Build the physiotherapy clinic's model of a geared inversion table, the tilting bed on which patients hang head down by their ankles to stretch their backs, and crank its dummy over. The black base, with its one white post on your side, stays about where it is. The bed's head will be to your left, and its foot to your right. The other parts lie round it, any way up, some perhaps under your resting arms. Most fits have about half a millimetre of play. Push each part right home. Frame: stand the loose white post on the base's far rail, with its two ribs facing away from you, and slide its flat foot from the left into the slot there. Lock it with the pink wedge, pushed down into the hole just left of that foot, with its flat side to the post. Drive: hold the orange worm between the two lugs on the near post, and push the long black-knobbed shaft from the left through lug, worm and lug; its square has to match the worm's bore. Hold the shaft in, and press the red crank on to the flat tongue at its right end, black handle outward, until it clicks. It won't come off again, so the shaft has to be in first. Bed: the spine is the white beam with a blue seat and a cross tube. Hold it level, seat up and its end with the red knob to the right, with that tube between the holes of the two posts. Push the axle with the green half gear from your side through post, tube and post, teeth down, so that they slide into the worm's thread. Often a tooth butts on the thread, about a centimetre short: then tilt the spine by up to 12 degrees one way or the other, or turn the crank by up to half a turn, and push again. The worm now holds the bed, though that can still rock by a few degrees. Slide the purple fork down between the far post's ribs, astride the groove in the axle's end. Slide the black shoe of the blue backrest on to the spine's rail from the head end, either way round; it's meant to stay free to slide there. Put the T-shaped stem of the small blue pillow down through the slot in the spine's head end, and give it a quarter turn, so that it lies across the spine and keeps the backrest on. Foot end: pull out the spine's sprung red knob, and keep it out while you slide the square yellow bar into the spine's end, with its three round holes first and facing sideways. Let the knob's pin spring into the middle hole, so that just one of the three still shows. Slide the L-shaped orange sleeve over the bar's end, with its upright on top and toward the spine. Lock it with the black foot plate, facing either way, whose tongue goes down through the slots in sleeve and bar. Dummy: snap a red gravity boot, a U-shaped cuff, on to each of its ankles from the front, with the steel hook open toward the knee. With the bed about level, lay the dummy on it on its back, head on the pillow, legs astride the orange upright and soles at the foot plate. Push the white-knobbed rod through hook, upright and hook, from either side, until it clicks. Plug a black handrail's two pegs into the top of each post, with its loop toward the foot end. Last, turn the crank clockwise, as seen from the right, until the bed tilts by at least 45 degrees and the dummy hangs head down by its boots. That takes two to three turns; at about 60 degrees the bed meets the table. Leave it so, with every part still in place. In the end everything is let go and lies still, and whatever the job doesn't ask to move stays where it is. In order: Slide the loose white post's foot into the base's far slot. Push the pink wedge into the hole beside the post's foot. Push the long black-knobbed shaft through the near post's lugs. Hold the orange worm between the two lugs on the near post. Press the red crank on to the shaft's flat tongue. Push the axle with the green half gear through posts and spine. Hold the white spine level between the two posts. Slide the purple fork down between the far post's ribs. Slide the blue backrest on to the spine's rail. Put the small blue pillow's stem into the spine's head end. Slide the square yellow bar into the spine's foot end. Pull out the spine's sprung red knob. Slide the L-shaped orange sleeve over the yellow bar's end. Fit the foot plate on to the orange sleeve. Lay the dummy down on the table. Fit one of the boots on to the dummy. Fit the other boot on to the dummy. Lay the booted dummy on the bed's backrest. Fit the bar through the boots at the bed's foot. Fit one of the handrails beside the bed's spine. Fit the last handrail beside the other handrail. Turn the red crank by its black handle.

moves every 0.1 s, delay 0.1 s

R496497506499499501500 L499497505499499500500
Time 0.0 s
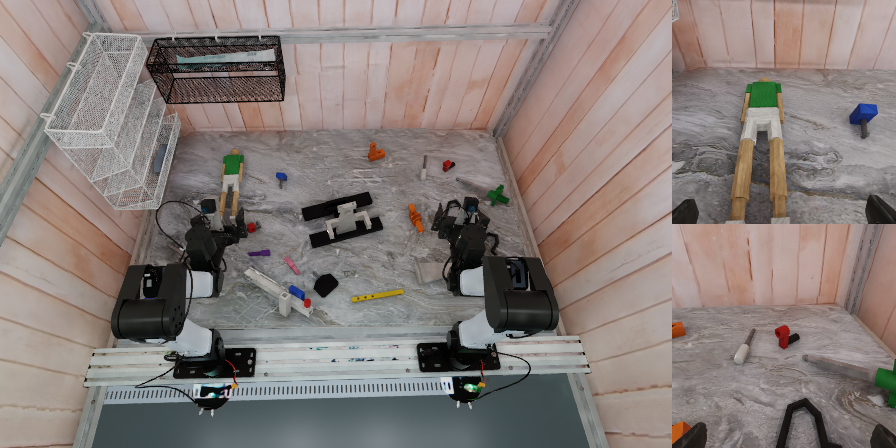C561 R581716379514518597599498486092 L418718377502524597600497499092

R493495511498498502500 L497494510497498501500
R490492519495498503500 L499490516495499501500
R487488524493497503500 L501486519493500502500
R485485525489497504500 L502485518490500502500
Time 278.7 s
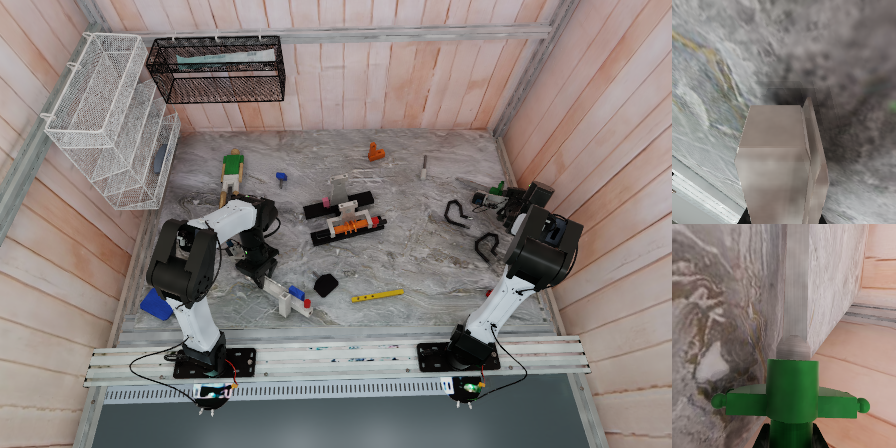C561 R626734400513556582512417555021 L447738329507590458555532577024

hold
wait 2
R499488498 L498489501500501501490
R499477496501500499490 L495478502
R495466491501501500490 L491464504502502501490
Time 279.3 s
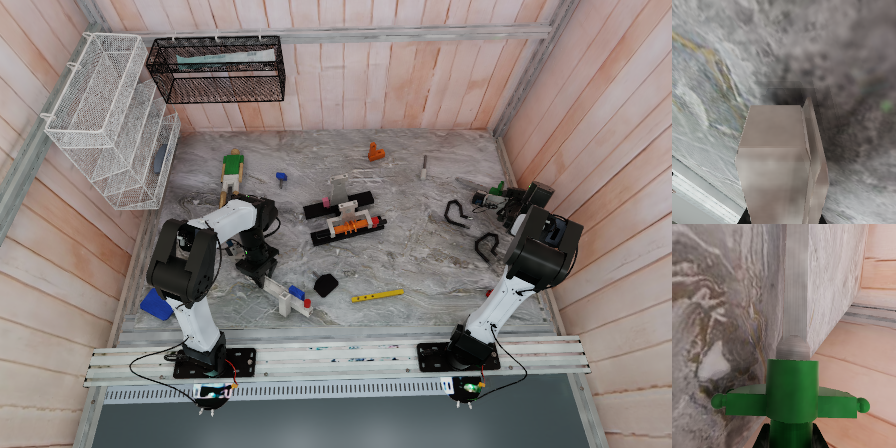C561 R625734400513557581512418555021 L447738330506591458555532577024

R493459487502502502490 L487453501502502501490
R473458490500504507490 L473451499510505502490
R454462494498506513490 L461452499518509502490
R442467493497509517490 L454454499525514504490
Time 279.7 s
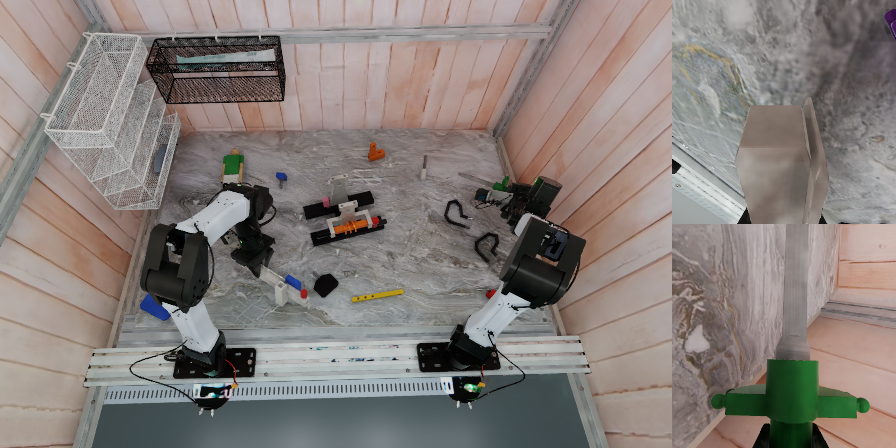C561 R622721396514555582513417554020 L444729335506594467556524579024

R433471492497509521490 L453458500527518507490
R438474484496513522490 L459461504529522511490
R445474480496516523490 L464464510531523514490
R447474476496518523490 L473464516532525516490
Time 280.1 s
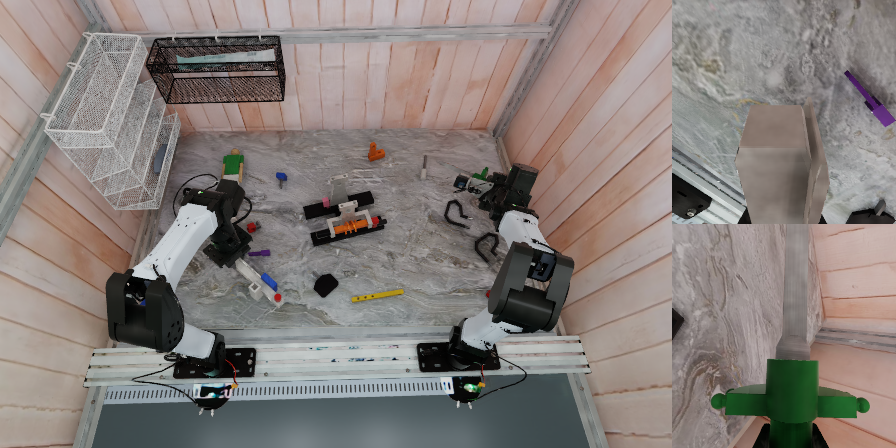C561 R600709393509558581527420554020 L431716336499600495566504575024

R448474473497519523490 L478463521533525517490
R450471471499520524490 L484460527535523518490
R452466471501521524490 L488457531536521519490
R454467468502522526490 L496452537539519519490
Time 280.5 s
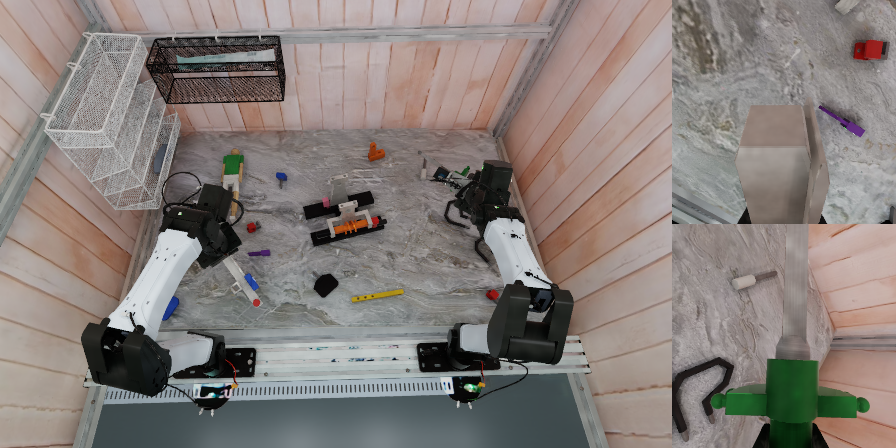C561 R581699385506560579548428551020 L425707339488596526581495558024

R454468467503523527490 L500447541541516518490
R455468466504524529490 L509441546544512515490
R456468466505524530490 L515435549546508512490
R457471467506525531490 L526433552548503504490
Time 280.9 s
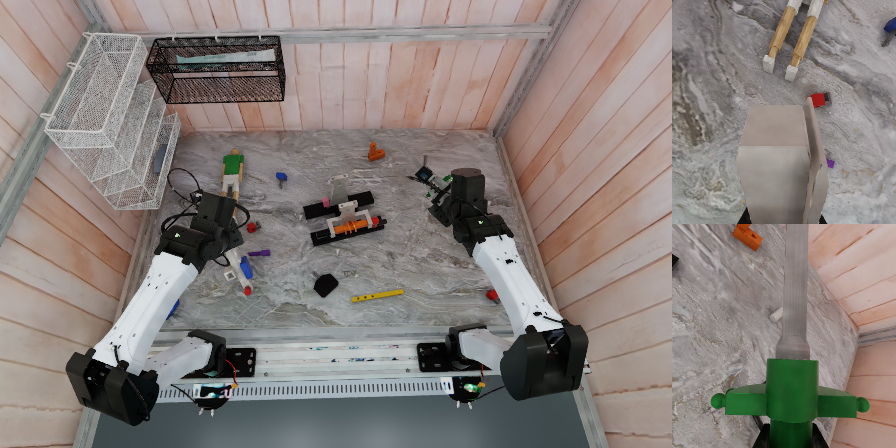C561 R563691373502562579569442543020 L427697348483580557592492539024

R458474469506525532490 L533432554549498497490
R459485471505524531490 L540433551549494488490
R460493473504524530490 L545432547549492480490
R461501476503522527490 L546438541546489472490
